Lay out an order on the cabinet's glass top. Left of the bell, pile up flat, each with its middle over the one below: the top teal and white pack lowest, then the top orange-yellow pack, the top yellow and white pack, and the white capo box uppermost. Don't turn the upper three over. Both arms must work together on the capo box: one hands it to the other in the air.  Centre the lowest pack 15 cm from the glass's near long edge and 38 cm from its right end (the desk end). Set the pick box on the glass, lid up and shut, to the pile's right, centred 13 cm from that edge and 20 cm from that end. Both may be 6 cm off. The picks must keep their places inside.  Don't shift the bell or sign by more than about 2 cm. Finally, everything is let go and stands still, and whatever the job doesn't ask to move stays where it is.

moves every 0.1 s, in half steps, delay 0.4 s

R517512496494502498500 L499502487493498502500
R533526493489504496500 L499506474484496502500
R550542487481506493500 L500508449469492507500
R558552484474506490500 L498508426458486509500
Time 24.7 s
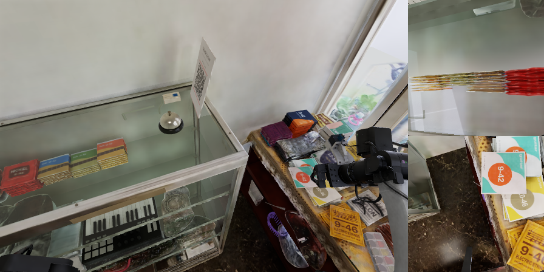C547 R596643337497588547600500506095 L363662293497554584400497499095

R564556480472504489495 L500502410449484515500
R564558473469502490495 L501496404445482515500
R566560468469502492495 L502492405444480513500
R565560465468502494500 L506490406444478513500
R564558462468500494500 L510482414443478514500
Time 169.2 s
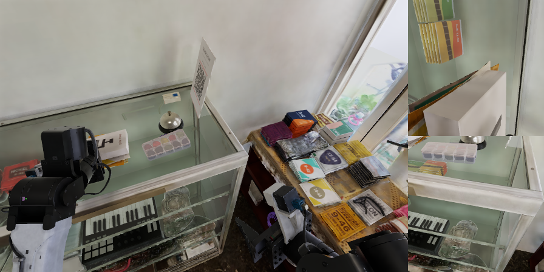C547 R524607296449535579584498555094 L420613338470555578485417553044

L530418449529536503500
L527440470521530502500
L528468489513524501500
L524488505504518500500
L519496512503512499500
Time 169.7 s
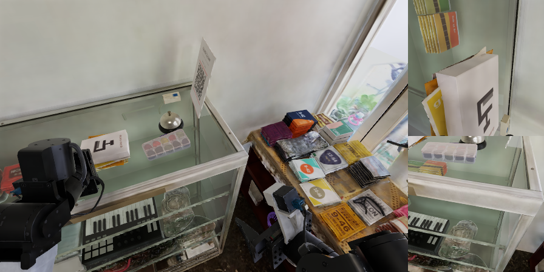C547 R524607296449535579584498555094 L423606327476549584488413548044

L515496512503508499500
L511494511503508497500
L509494510503506497500
L507494509
L504492506
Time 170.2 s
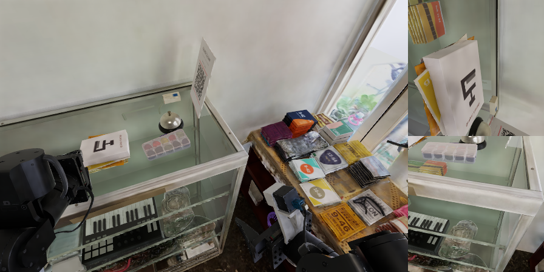C547 R524607296449535579584498555094 L425600323482543589493410542044

L500492504
L497494501
L497496501
hold
hold
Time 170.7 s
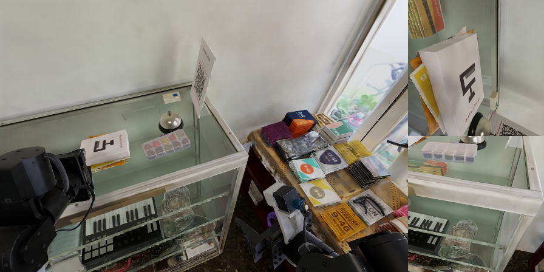C547 R524607296449535579584498555094 L426600324486543589494410543044

hold
hold
hold
hold
hold
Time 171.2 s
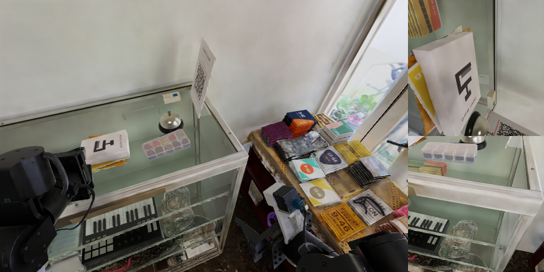C547 R524607296449535579584498555094 L426599324486542590494409541044

hold
hold
hold
hold
hold
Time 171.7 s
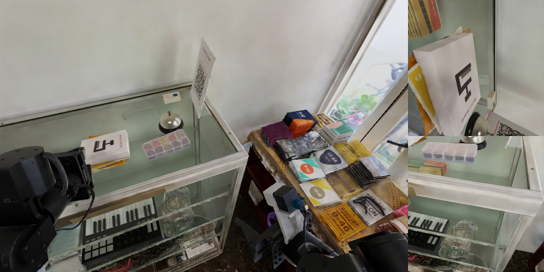C547 R524607296449535579584498555094 L426599324486542590494409541044

hold
hold
hold
hold
hold
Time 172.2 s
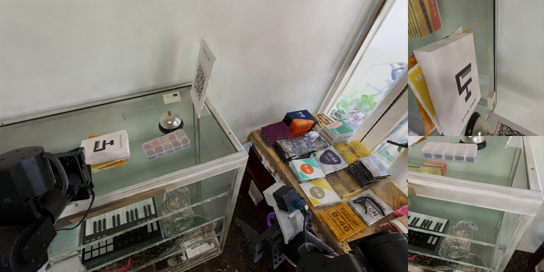C547 R524607296449535579584498555094 L426600324486542590494409541044

done
